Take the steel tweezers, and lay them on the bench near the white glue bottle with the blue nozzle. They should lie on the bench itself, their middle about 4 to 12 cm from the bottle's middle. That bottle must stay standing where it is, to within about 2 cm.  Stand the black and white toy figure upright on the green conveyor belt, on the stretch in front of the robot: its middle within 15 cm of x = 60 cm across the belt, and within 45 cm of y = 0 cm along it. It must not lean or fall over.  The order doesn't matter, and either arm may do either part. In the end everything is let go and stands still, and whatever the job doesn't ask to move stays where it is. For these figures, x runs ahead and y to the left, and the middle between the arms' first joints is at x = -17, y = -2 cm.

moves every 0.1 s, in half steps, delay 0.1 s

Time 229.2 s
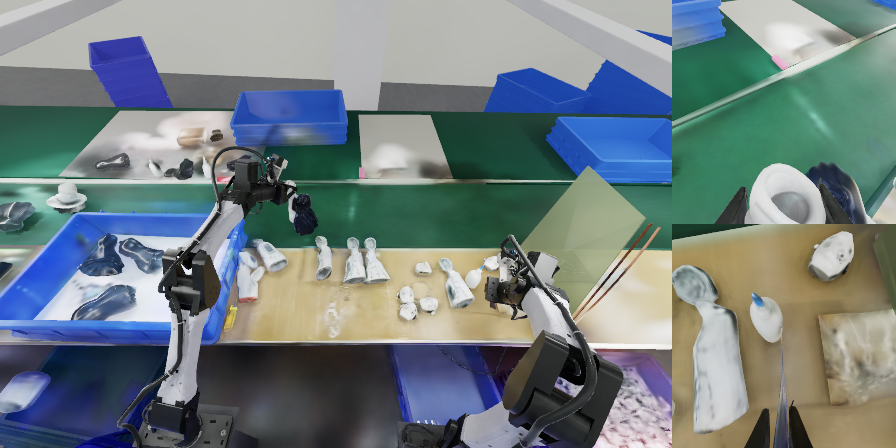C548 R614689353511584553598498482010 L461662436559542569579489439041

R515598474487512505490 L481564533501486506490
R510578473487510505490 L481560523495486505490
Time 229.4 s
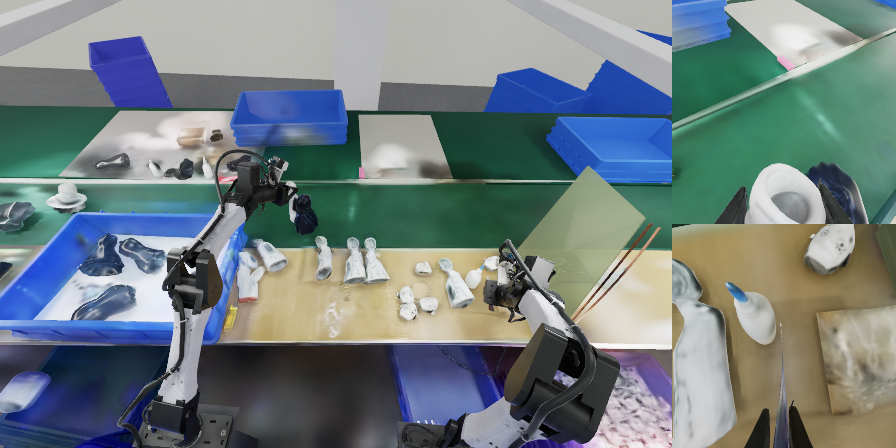C548 R615694354512584552598498480010 L460664439558540571580491440041

R508570472487510505490 L482572519493488506490
R508564473489508505490 L482574519494488508490
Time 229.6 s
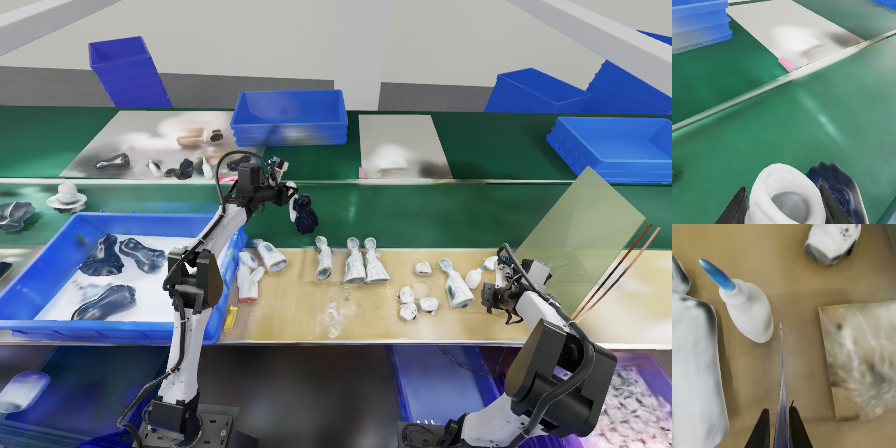C548 R615697354512585551598499480010 L460665439558540572580491441041

R508566473489508505490 L481572517494488508490
R506564472489508505490 L481564517494488508490
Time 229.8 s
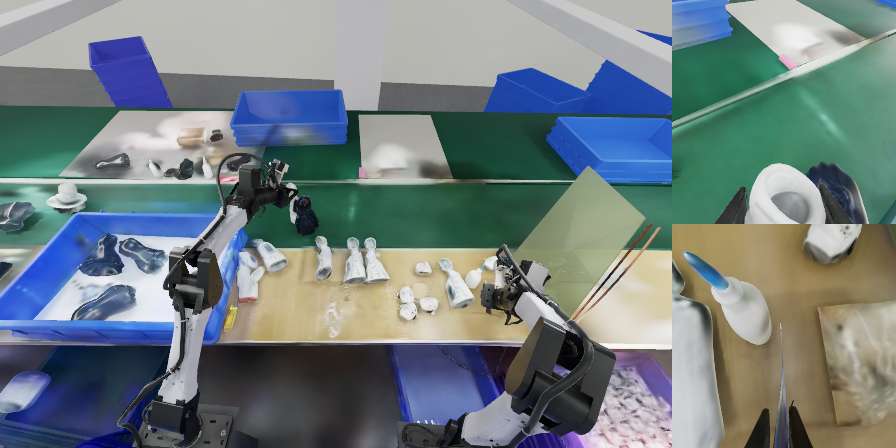C548 R616699354512585552598498480010 L460667439557540571580490441041

R503560470489508505490 L481560517496488507490
R503558470489508505490 L481558517496488507490
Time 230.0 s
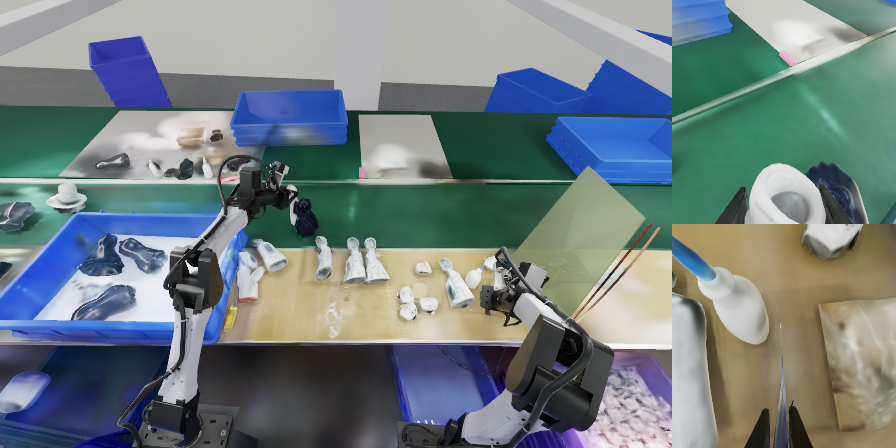C548 R616701354512585552598498479010 L460669439557540571580490441041

R504558472489508505490 L481560515496488507490
R504560472489508507490 L483560514496488507490
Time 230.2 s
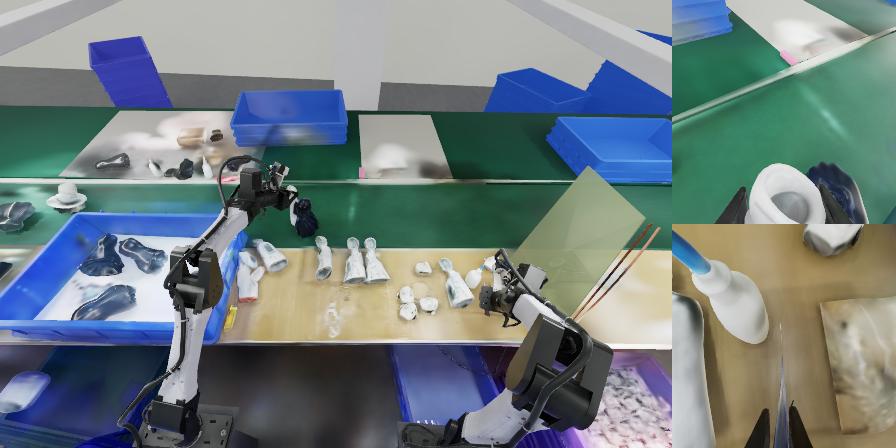C548 R616702354512585552598498479010 L460670439557540572580491441041

R501558471489508507490 L483558514496490507490
R501552471489508505520 L483550514496490507539
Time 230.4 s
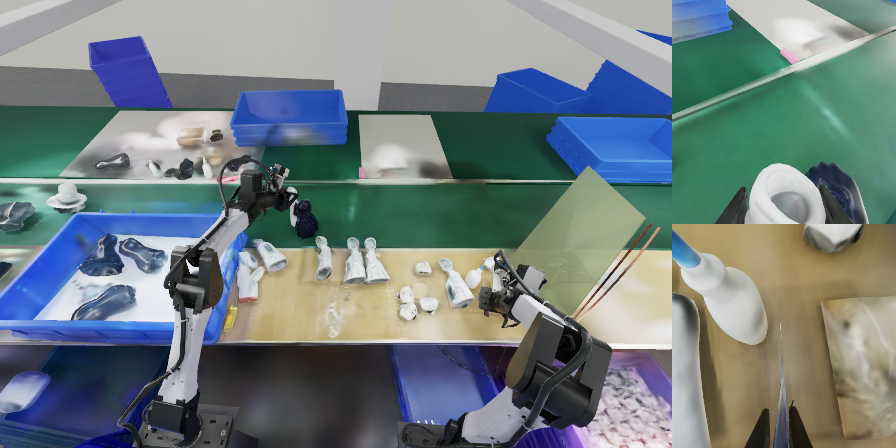C548 R616703354512585552598498479010 L460672439557540572580490441041

R501546471489508505520 L483544514496490507539
R502542473489508505515 L483546514496490507531
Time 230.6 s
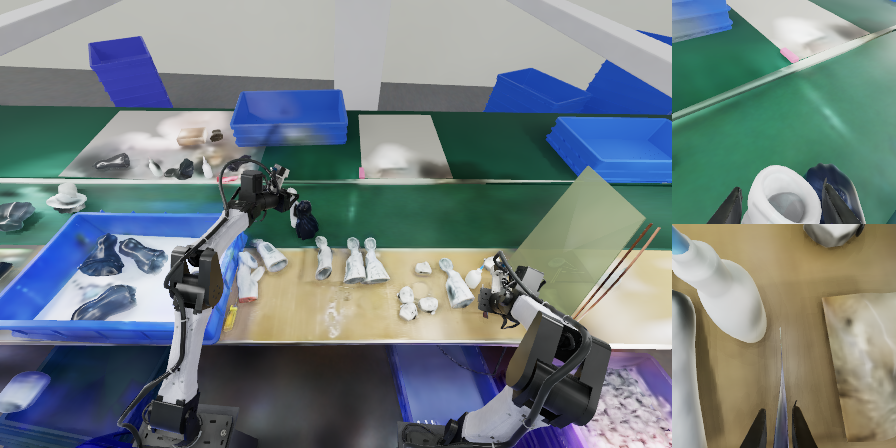C548 R616704354512585552598498479021 L460672439557540572580491441063

R502542473489508505500 L482546512496490507500
R502542473489508505500 L482546512496490507500
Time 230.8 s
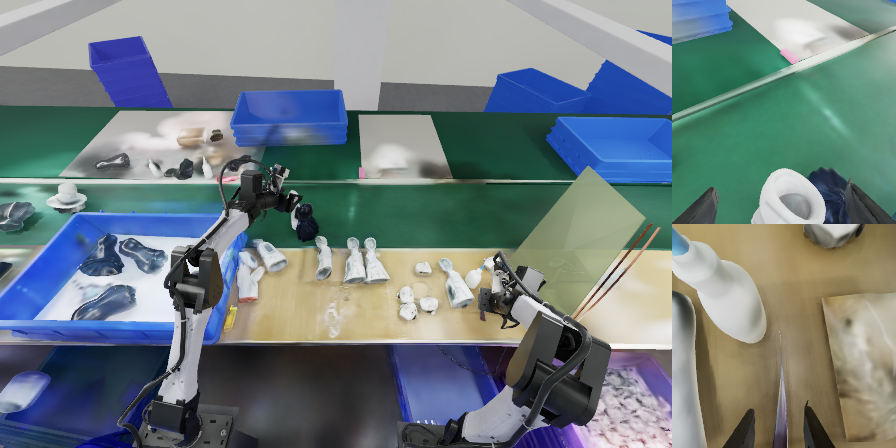C548 R616704354512585552598498479029 L460672440557540572580491441079

R502542473489506505500 L482546512493490506500
R502534475491506504500 L486544509493492506500
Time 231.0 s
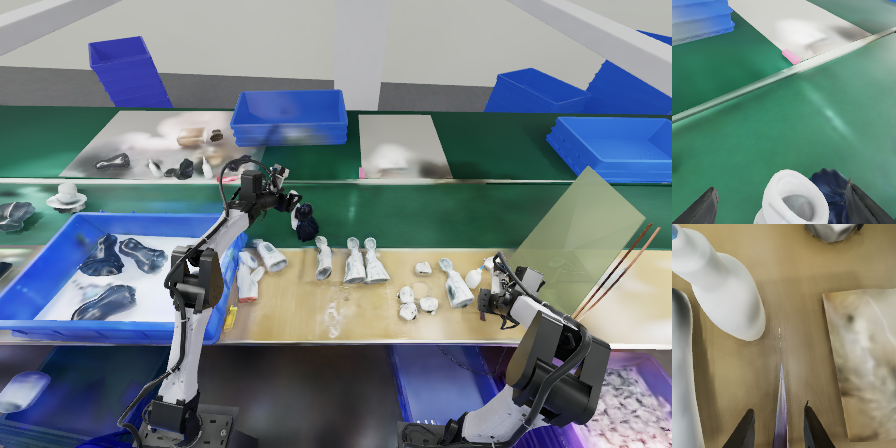C548 R616706353512586550598499478029 L460673440556540573581491442079

R503518485495504503500 L489530507497494503500
R503506493 L492508502
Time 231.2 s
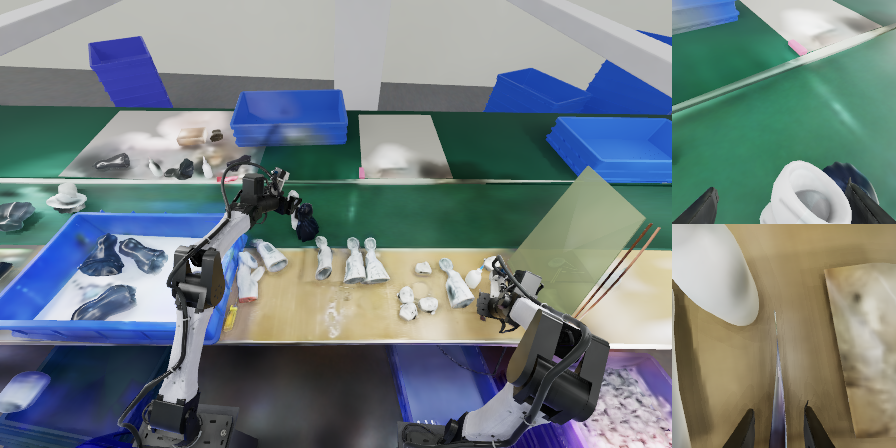C548 R616709351512587548597499477029 L459677441553543573583491444079

L496494501
L498492499
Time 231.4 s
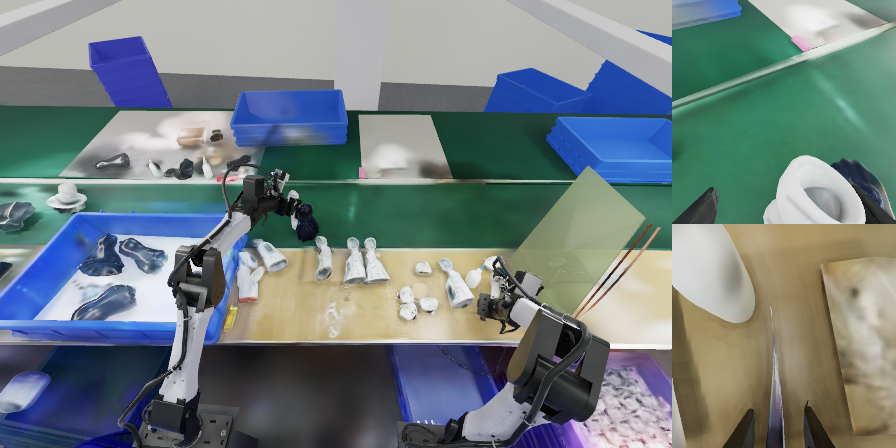C548 R616709350512587547597500476029 L458679441552544573583492445079

L498488500
L500490500
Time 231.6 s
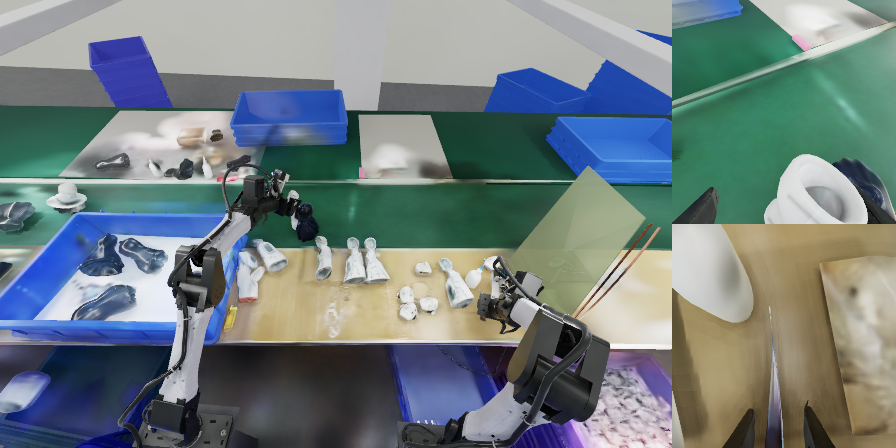C548 R616709350512587547597500476029 L458679441552544573583492445079

L498490500
L500490500
L500490500
L500490498
L500490498
L500490498
L500490500
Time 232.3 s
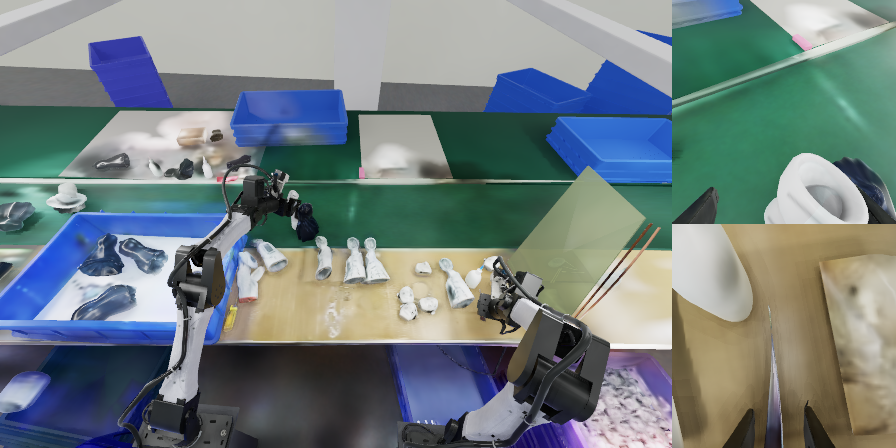C548 R616709350512587547597500476029 L458679441552544573583492446079

R498476500 L493472487
R498450500 L486456475
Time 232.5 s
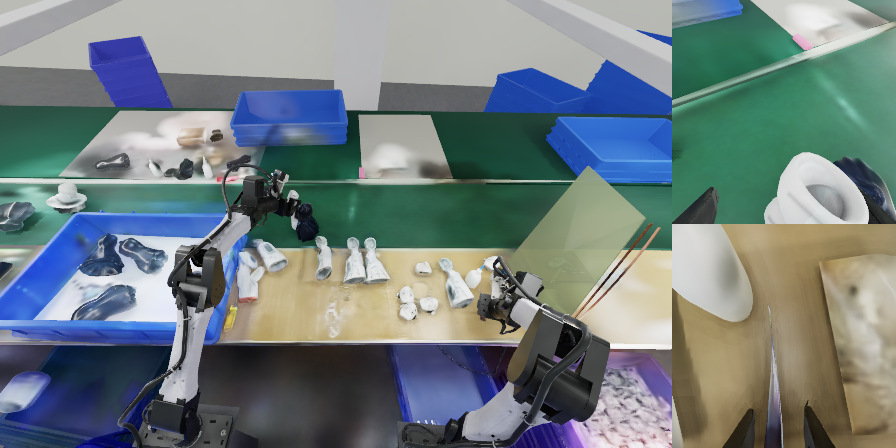C548 R616710350512588546597500476029 L458680441552544573583491446079

R501416506 L477434464
R510376518511500493500 L474406459506502499500
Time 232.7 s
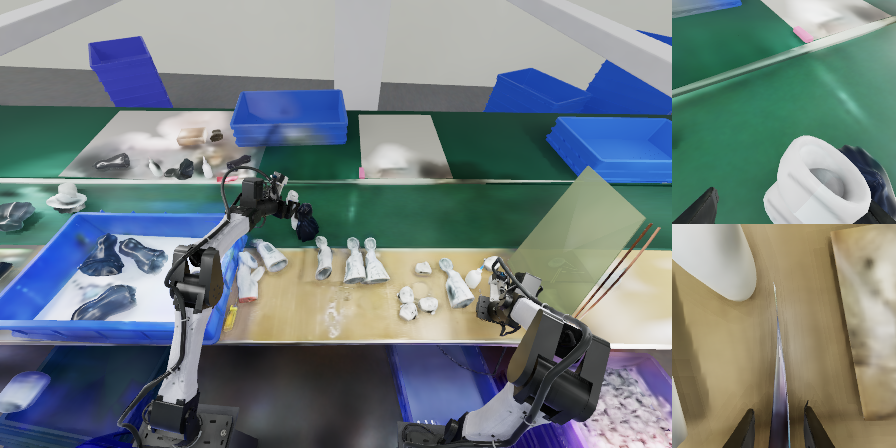C548 R614710347508591542597502476029 L456680439551546572584490446079

R518348525518500488500 L474394457508504500500
R518338525520500487500 L477400452508504500500
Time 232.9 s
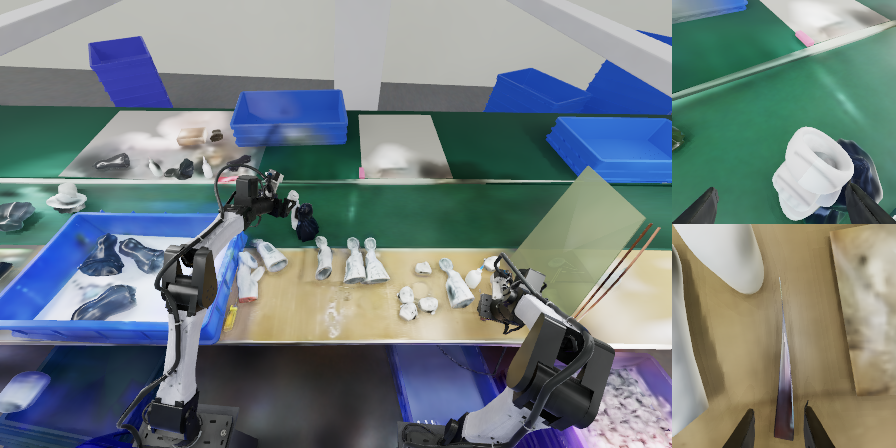C548 R614704346507591540597503476029 L453674436551545573585490447079

R515362519516500488500 L489434463506506501500
R514392517514500491500 L501466477502506501500
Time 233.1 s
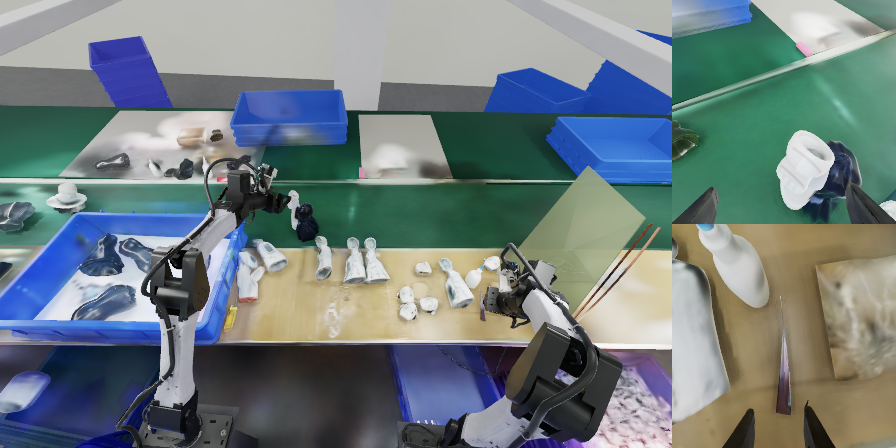C548 R614694347508591542597502476029 L450666433550543575585491448079

R511416514512500491500 L509492488500508502500
R509428510512500491500 L510500490499506502500
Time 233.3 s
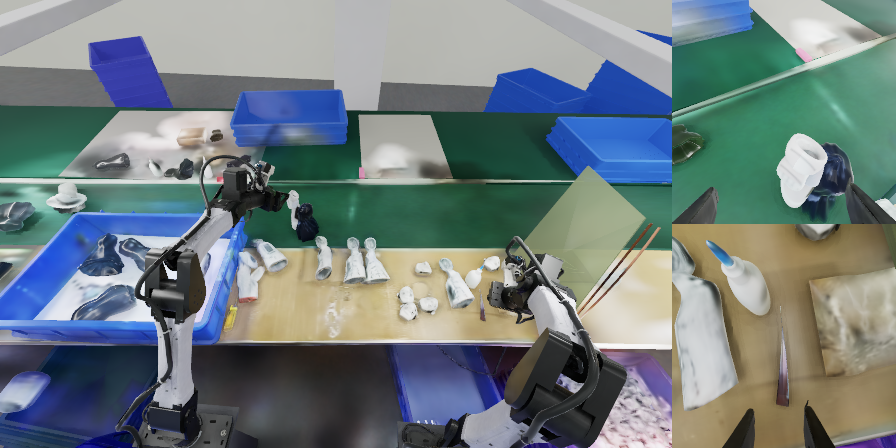C548 R615689347509590542597502476029 L450664432551543575585491448079

R509428510512498491500 L510498491500506502500
R509428512512498491500 L510498491500506502500
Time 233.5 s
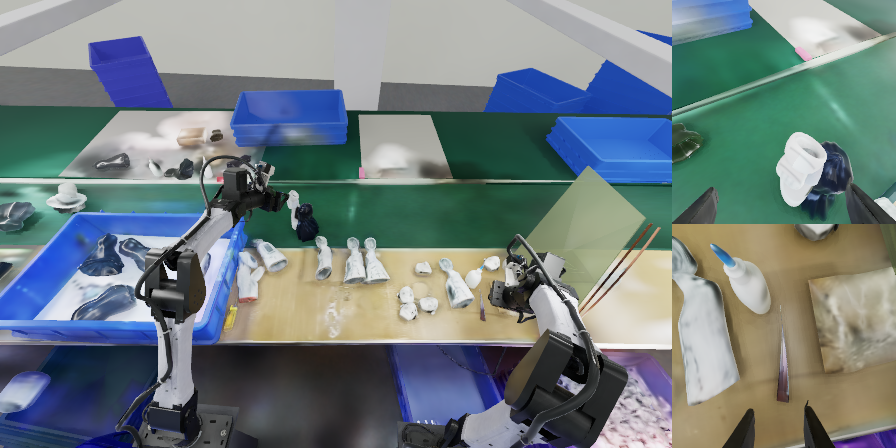C548 R615688347509590542597502476029 L450664432551543575585491448079

R509428514514498491500 L510496491500506500500
R509430512514498491500 L509494494
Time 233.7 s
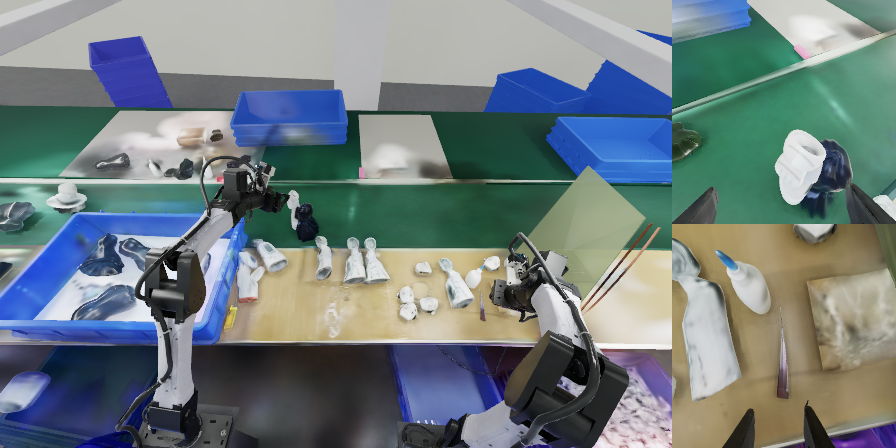C548 R615686347509590542597502475029 L450665432551543574584491447079

R507430511512498491500 L507492496
R507434513512498491500 L505492497
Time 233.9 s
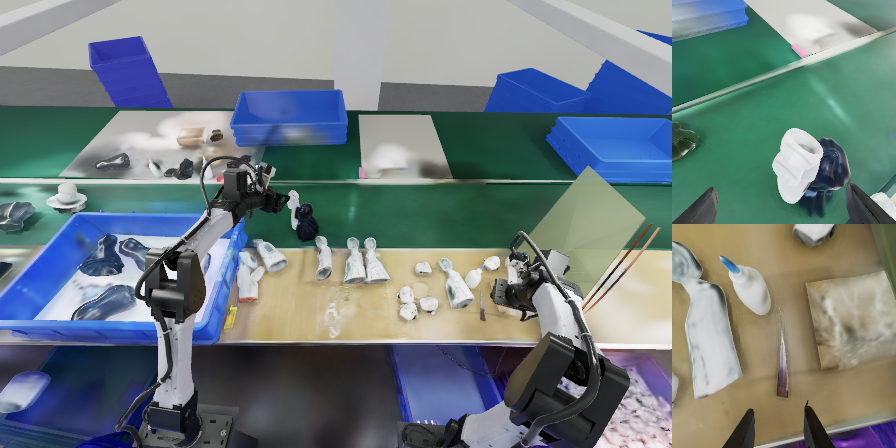C548 R615685347509590542597502475029 L450665431552544573584491446079

R507440513514498491500 L504492499
R507446513512498491500 L502492500
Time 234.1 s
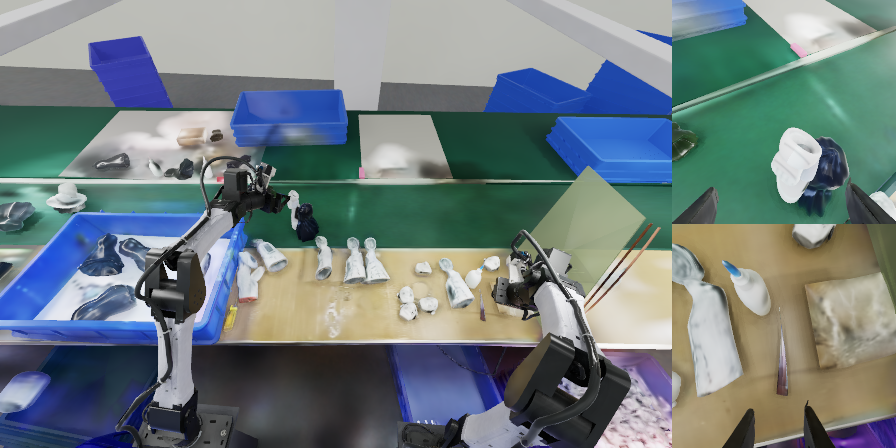C548 R615684347509590542597502475029 L451665431552544573583491446079

R505448511512498491500 L500492500
R505450511512498491500 L500492500
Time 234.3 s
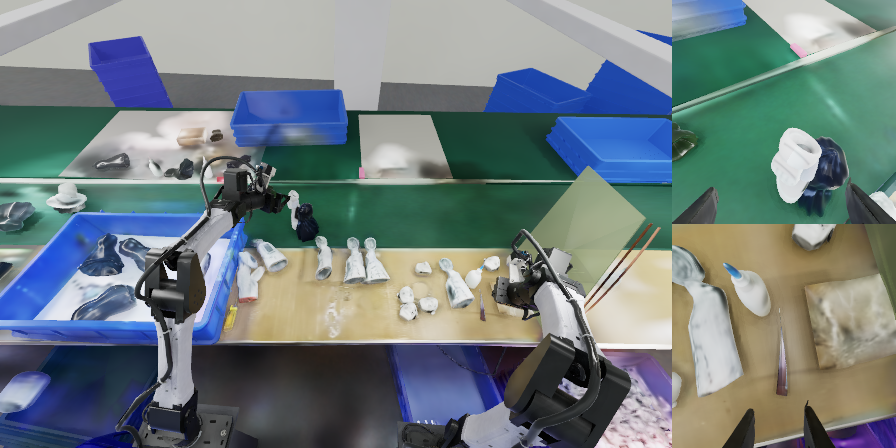C548 R615683347509590542597502475029 L451665431552544573583491446079

R505450511512498491500 L500494500
R505456511511498493500
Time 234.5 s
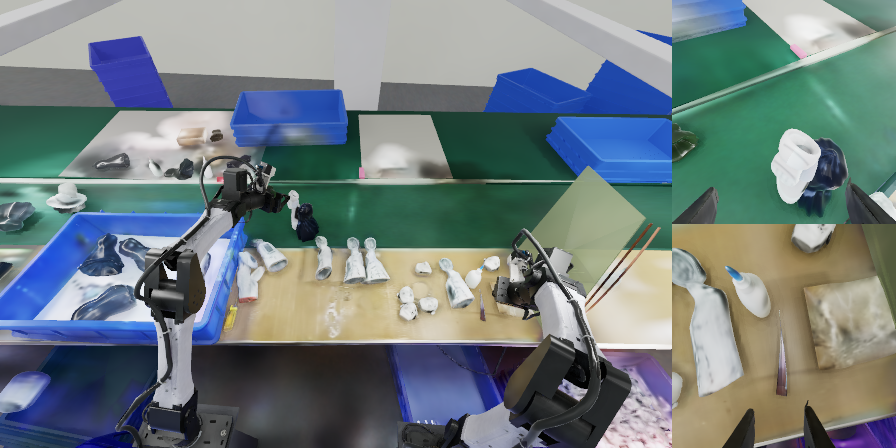C548 R615682347510589544597501475029 L451664431552543573583491446079

R504472507505498497500
R500492502
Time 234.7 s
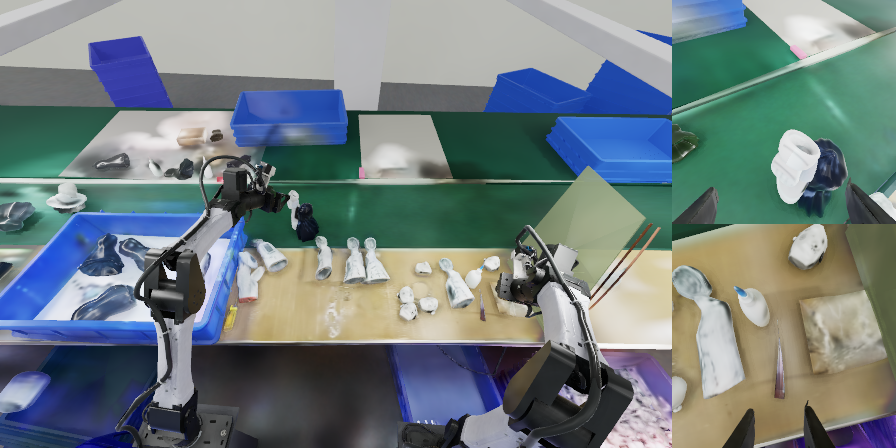C548 R616677348512588547597500475029 L451664431552543573583491446079

hold
R498504500
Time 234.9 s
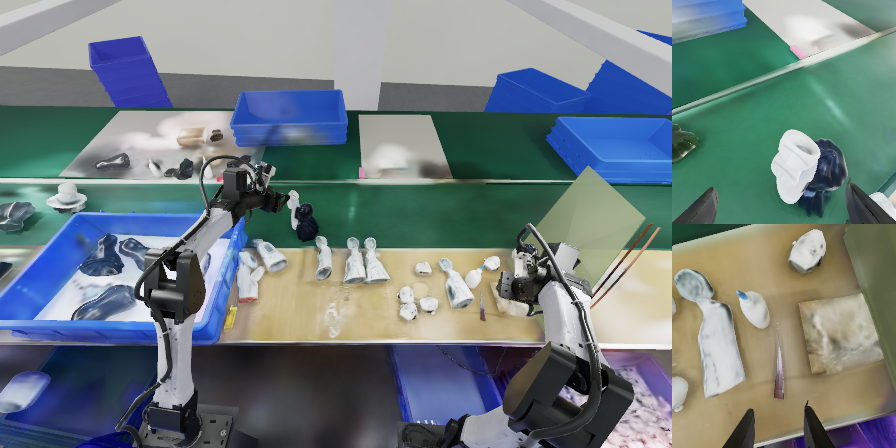C548 R616677348512587547597499476029 L451664431552543573583491446079

R498504500
R498504500
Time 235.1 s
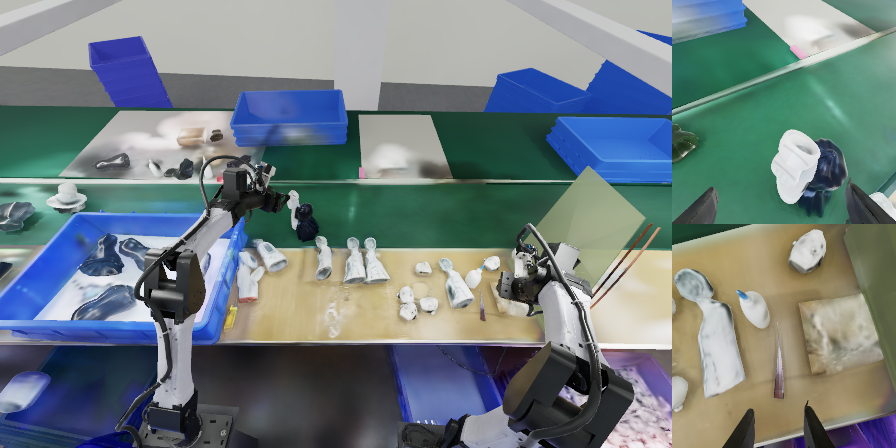C548 R616677348512587547597499476029 L451664431552543573583491446079

R498504500
R498504500
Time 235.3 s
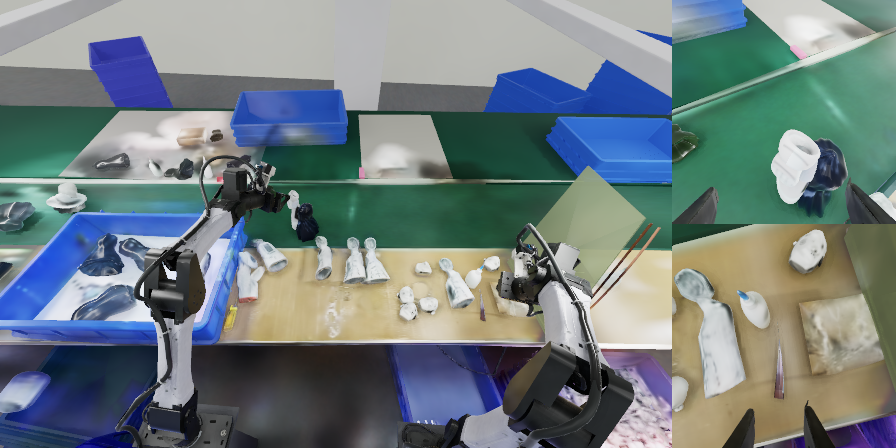C548 R616677348512587547597500476029 L451664431552543573583491446079

hold
hold
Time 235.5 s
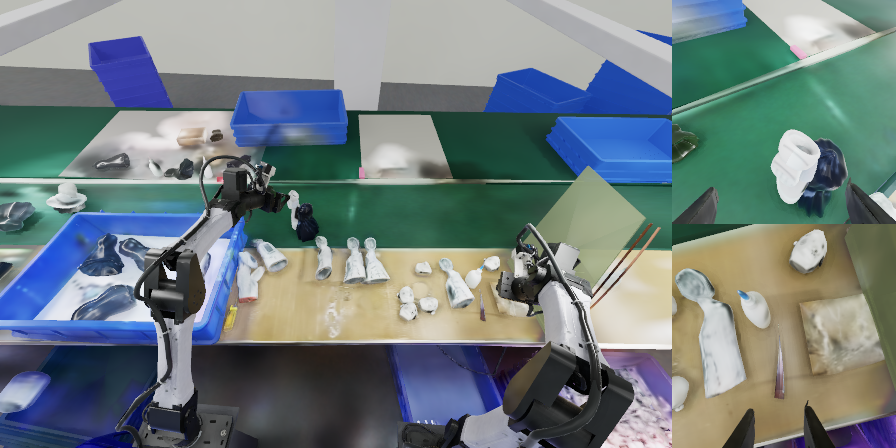C548 R616677348512587547597500476029 L451664431552543573583491446079

hold
hold
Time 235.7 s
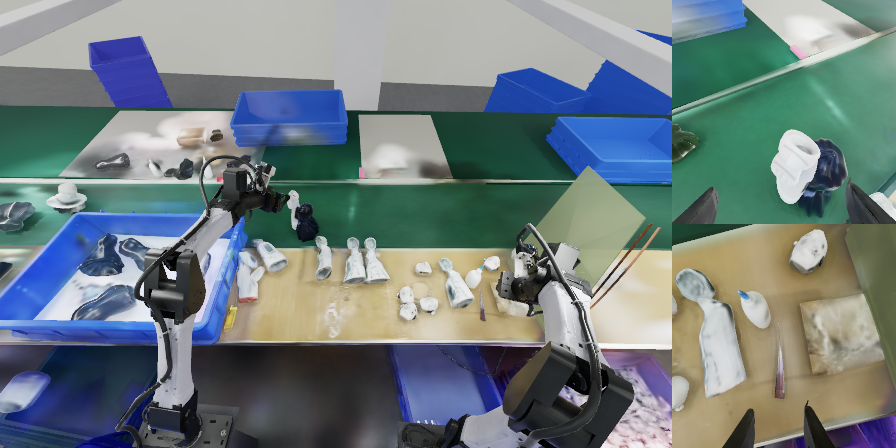C548 R616677348512587547597500476029 L451664431552543573583491446079

hold
hold
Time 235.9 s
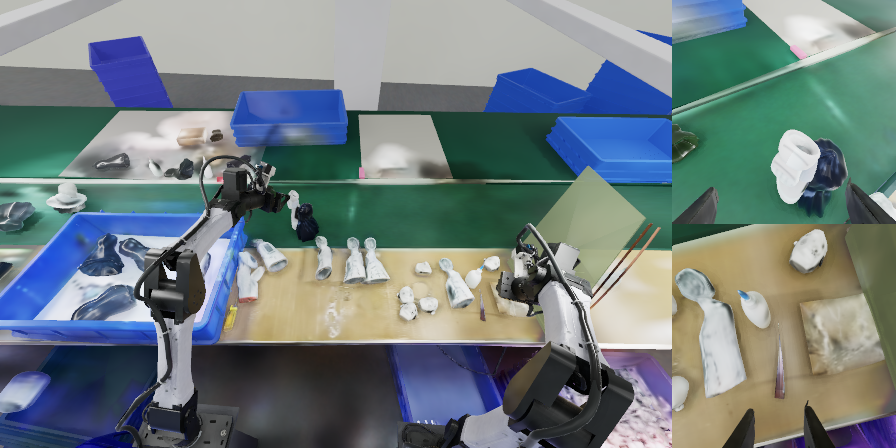C548 R616677348512587547597500476029 L451664431552543573583491446079

hold
hold
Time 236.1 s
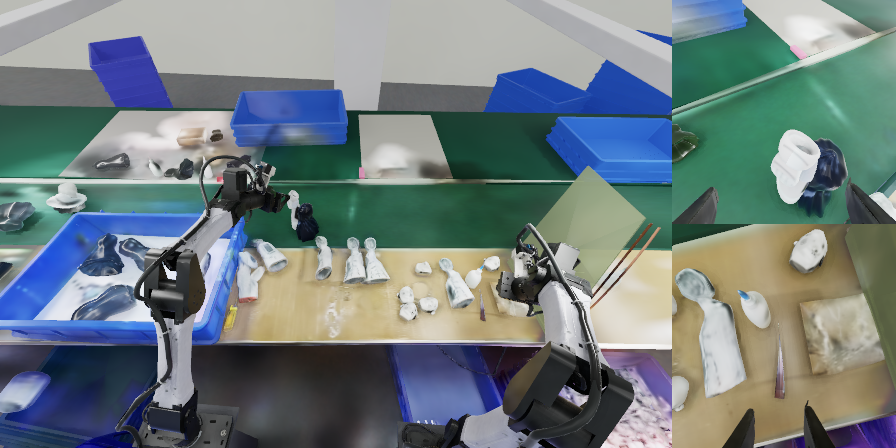C548 R616677348512587547597500476029 L451664431552543573583491446079

done
